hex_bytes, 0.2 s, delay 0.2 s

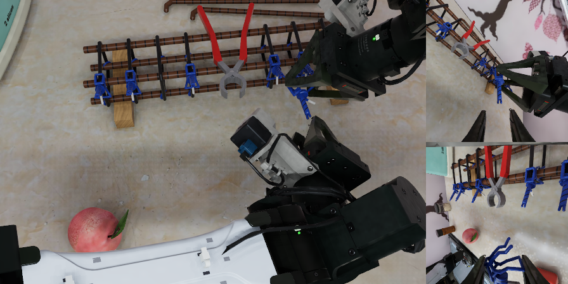R 120 530 368, -64 76 12, 77 63 10, 44. L 115 514 282, 4 33 94, 61 -76 24, 29. Camera 710, -1 88 47, 100 1 0

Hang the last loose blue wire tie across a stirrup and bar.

800800800800800800B4A80080F8758027F47FBAFE
